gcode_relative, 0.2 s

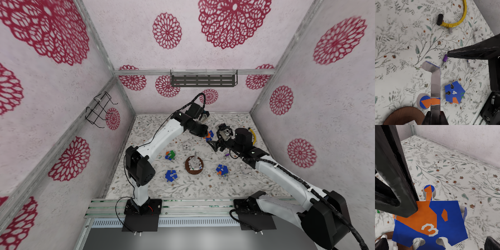R 325 -99 220, 63 65 -42, 70 -71 -7, 93. L 333 -53 244, 14 -63 -76, -61 -66 44, 9. Camera -56 59 799, 64 0 -77, 0 -100 0

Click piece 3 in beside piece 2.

T1 G91 G1 X-9.5 Y-9.5 Z6.3 A0.0 B0.0 C0.0 S93.8
T2 G91 G1 X0.0 Y0.0 Z0.0 A0.0 B0.0 C0.0 S0.0
